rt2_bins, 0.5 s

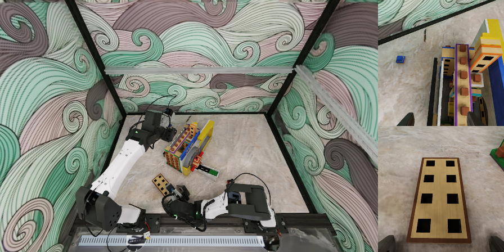R 134 158 18, 62 59 -51, 70 -72 1, 95. L 374 155 267, 67 -35 -66, -46 -89 1, 52. Camera -116 52 876, 65 1 -76, 0 -100 -1

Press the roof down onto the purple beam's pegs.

0 133 134 123 128 128 128 0 128 128 128 128 128 128 114
